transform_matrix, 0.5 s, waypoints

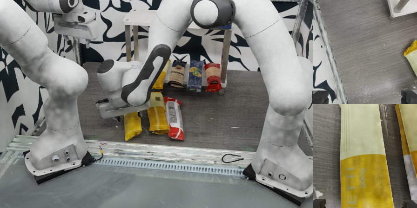R 205 176 55, 27 -20 -94, 13 -96 25, 78. L 384 419 292, 1 0 -100, -30 -96 -1, 77. Camera -879 -59 826, 84 9 -54, 11 -99 0
right matrix: 0.954 0.131 0.271 0.205 0.190 -0.961 -0.203 0.176 0.234 0.245 -0.941 0.055; gripper: 0.078
left matrix: 0.955 -0.296 0.013 0.384 -0.296 -0.955 0.002 0.419 0.012 -0.006 -1.000 0.292; gripper: 0.077

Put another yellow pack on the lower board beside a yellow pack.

right matrix: 0.935 0.209 0.285 0.207 0.267 -0.946 -0.184 0.170 0.231 0.249 -0.941 0.045
left matrix: 0.955 -0.295 0.014 0.384 -0.295 -0.955 0.003 0.419 0.012 -0.007 -1.000 0.293; gripper: 0.078
